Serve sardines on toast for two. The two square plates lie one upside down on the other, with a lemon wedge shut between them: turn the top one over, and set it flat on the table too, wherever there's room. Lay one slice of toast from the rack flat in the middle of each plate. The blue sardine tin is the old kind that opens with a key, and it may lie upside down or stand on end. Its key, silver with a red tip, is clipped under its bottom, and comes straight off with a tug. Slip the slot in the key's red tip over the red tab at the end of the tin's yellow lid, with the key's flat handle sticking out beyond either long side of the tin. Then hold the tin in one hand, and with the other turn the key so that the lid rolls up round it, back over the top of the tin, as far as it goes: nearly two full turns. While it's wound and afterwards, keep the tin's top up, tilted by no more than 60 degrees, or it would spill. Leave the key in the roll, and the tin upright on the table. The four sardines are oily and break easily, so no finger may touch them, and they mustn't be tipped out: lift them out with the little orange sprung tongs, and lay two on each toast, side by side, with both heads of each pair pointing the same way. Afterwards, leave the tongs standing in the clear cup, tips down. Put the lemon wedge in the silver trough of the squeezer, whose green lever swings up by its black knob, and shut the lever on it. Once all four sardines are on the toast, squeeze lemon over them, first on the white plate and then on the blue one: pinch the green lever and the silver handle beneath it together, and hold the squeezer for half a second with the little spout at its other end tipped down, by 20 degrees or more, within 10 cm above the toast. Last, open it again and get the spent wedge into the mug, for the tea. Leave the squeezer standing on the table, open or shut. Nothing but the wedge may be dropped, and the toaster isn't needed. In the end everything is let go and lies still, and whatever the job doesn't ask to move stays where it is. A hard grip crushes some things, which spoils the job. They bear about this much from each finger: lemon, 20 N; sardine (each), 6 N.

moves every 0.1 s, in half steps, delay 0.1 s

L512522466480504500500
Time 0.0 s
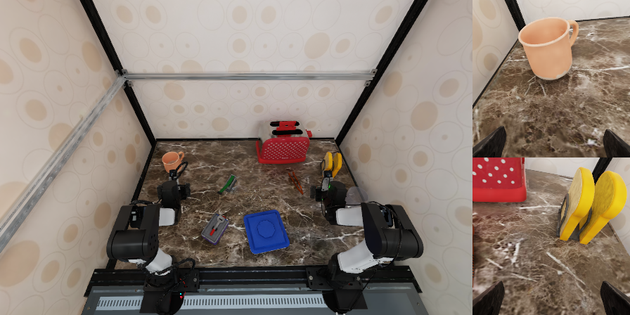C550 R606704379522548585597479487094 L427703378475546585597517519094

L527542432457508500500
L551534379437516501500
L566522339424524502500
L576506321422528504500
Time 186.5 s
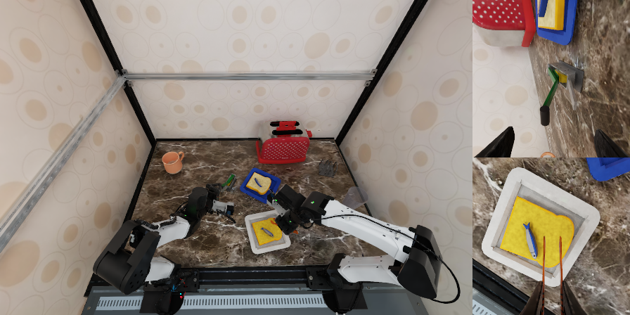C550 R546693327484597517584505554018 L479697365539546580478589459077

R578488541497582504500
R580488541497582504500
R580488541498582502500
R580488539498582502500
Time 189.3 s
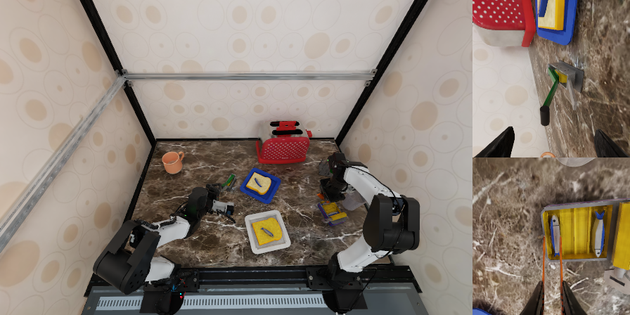C550 R602701358505600508517507402018 L479697365539546580478589459077

R511498496497500493500
R511498498499500494500
R509498498
R506498499
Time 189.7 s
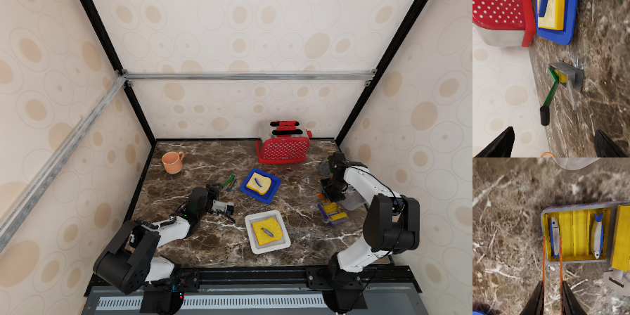C550 R603701358507599508517506402018 L479697365539546580478589459077

R504500499
hold
hold
hold
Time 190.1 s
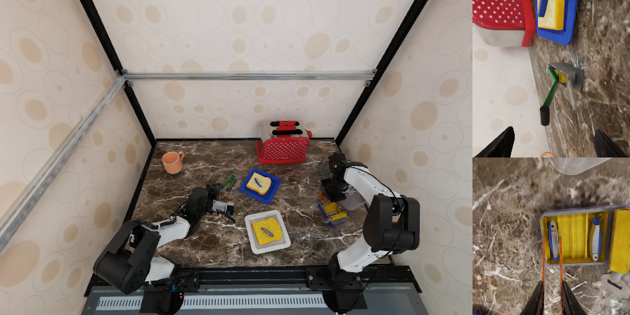C550 R603701358508599507518506402019 L479697365539546580478589459077

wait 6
R498502500498502500500
R498506498498504502500
R498512498496498501500
R498516498494492501500
R498520498492486501500
R498522498490482500500
R498518498492486501500
R498512498494490499500
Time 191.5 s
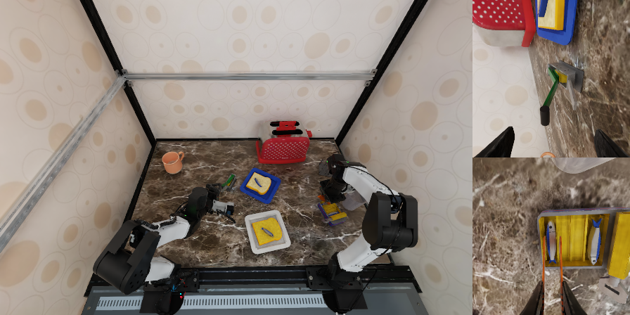C550 R603704357508600504524502403019 L479697365539546580478589459077

R500506500498494500500
R500506502
R500506502
R500506502
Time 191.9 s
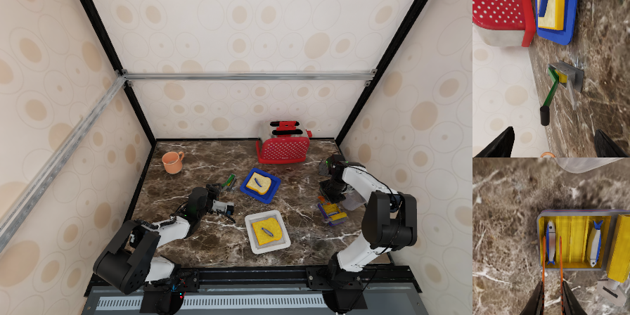C550 R603704357508600504526501403019 L479697365539546580478589459077

R500506500
R498504500
hold
hold
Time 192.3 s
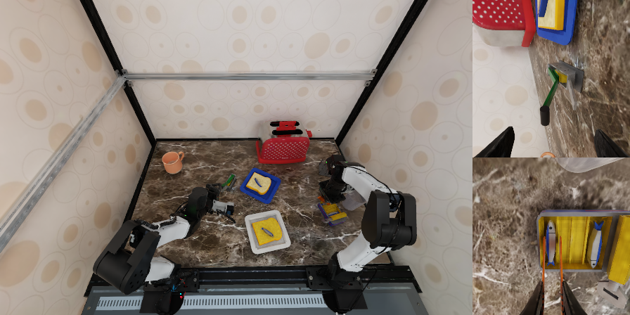C550 R603705357508600503527501404019 L479697365539546580478589459077

hold
R500500500500500500494
R500500500500500500494
R500500500500500500495
hold
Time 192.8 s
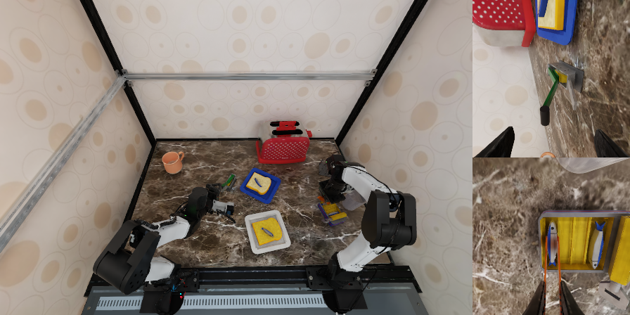C550 R603705357508600504527501404015 L479697365539546580478589459077

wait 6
R500486500504500501500
R500470498508500499500
R500440500521500498500
R500408500531500498500
R476400510533482498500
R452410520529464497500
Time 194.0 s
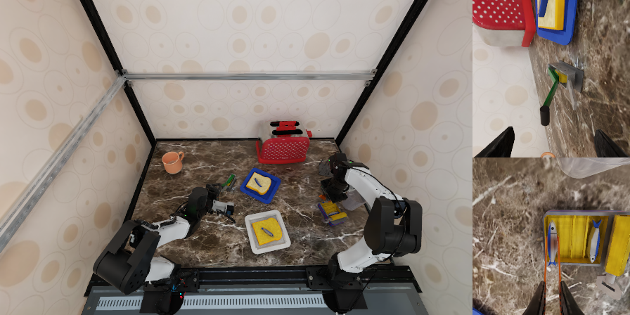C550 R603696357509599514527511404015 L479697365539546580478589459077

R423444533515442497500
R408462546509428496500
R403472551503420494500
R403484551499418496500
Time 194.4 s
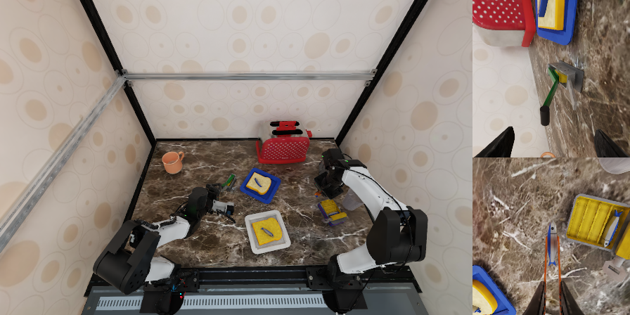C550 R590691362506598520556513418015 L479697365539546580478589459077

R402488547497416495500
R400486545496416497500
R399482542496416497500
R397482542496414499500
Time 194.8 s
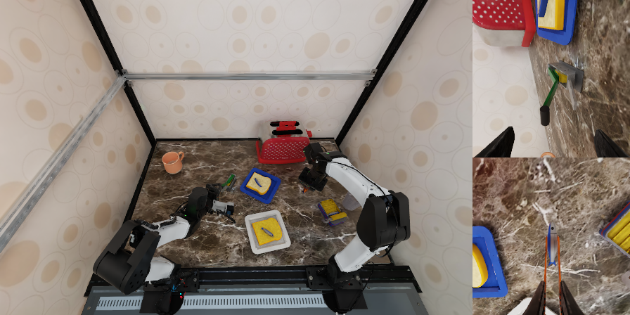C550 R575691369503599517585507448015 L479697365539546580478589459077

R397484538494414499500
R398486536494414499500
R398486534492414499500
R399486530490414498500
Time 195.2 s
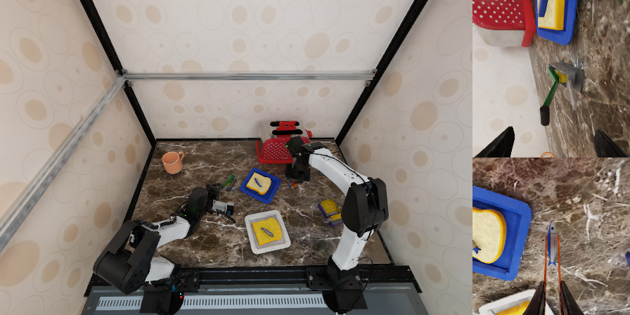C550 R560691376499599513599502487015 L479697365539546580478589459077

R399486530490412498500
R399488528490412498500
R404496527494420499500
R408506526496428501500
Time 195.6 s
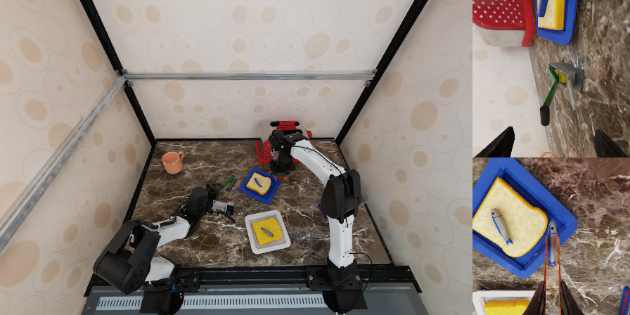C550 R544691384498600510596499528015 L479697365539546580478589459077

R433516512497450504500
R453522503499470506500
R473516491499484506500
R479512490499492506500
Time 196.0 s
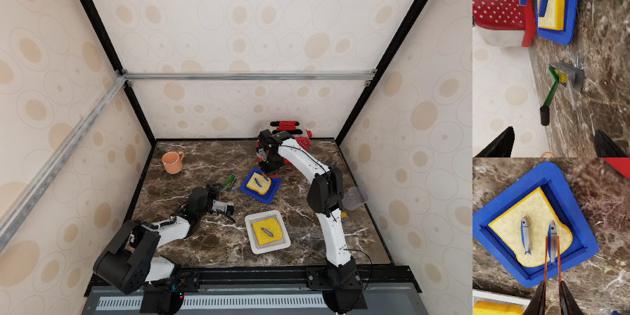C550 R538696386498600507589498546015 L479697365539546580478589459077

R479502494501494508500
R478492498502496509500
R480488500502496509500
R482488501502496509500
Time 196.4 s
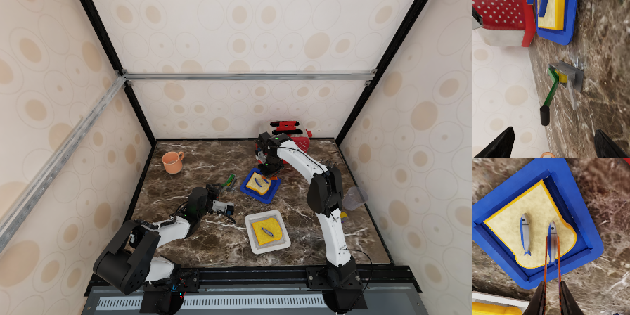C550 R537698385499600506588498547015 L479697365539546580478589459077

R482486501502498509500
R480486500502498509500
R482488501502498509500
R486488501502498509500
R491488502503500507500
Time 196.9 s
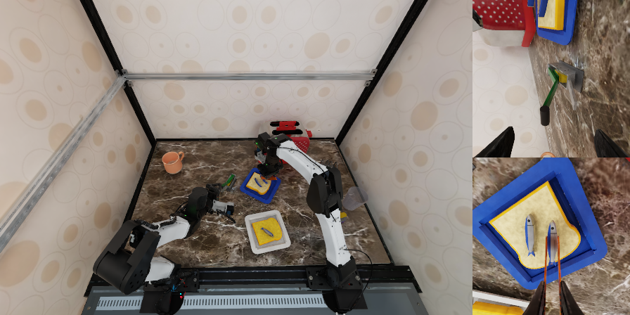C550 R536698384497600506588500548015 L479697365539546580478589459077

R495488503
R500488502
R502488502
R502490502
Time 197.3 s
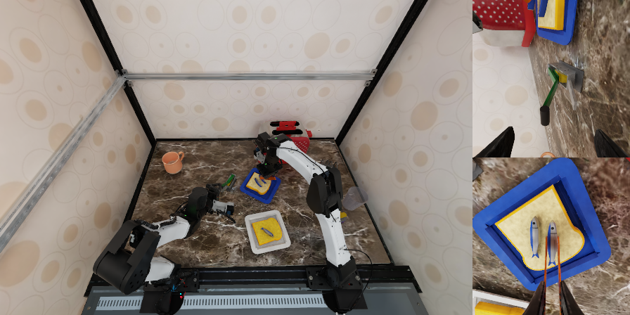C550 R535698385495600506588501548015 L479697365539546580478589459077

R502490502
R502490502
R502490502
R502492502
R502496502
hold
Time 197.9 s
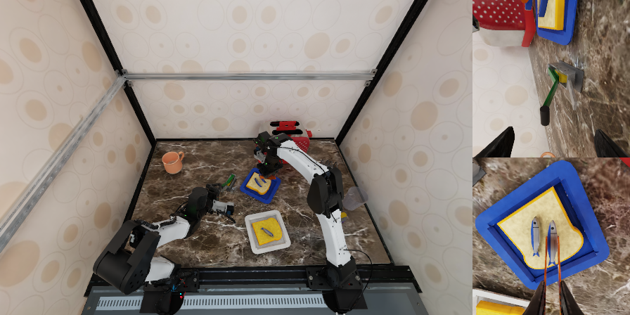C550 R535696385495600507588501548015 L479697365539546580478589459077

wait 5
R503510496
R503518494
R505524493
R505524493
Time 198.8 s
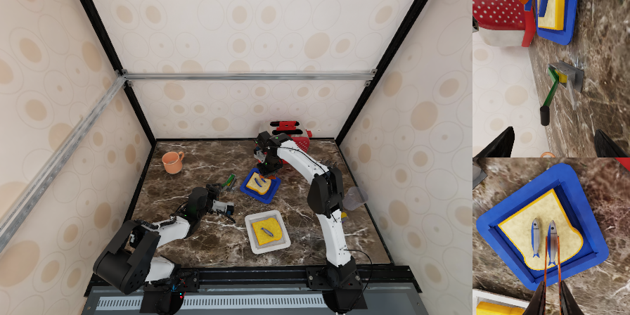C550 R535697385494600507588501548015 L479697365539546580478589459077

R503524496
R500524498
R502522498
R503522496
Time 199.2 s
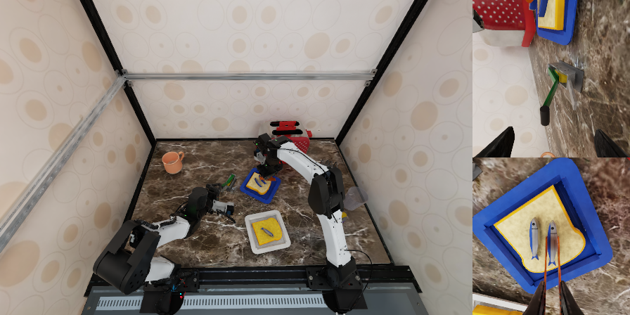C550 R535699384495600507588501548015 L479697365539546580478589459077

R502518498
R503516496
R503514494
R503512494498500498504
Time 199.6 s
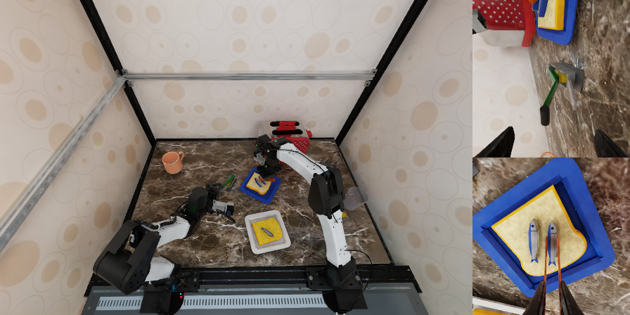C550 R535700385494600508588501548015 L479697365539546580478589459077

R503510494
R503510494
R503510494
R503508496
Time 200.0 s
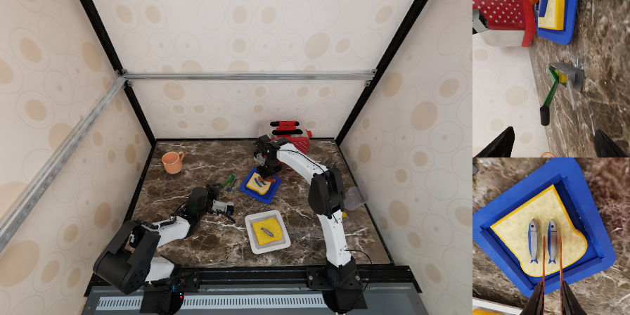C550 R535701384495600507588501548018 L479697365539546580478589459077

hold
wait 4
R500488500502500500500
R500474502506500503500
R516448499513512506500
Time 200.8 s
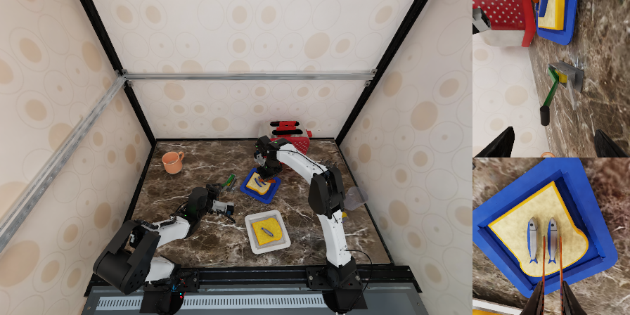C550 R535701384495600507588501548018 L479697365539546580478589459077

R533424496521526510500
R563438477517550509500
R585460469511568508500
R601490460503582507500
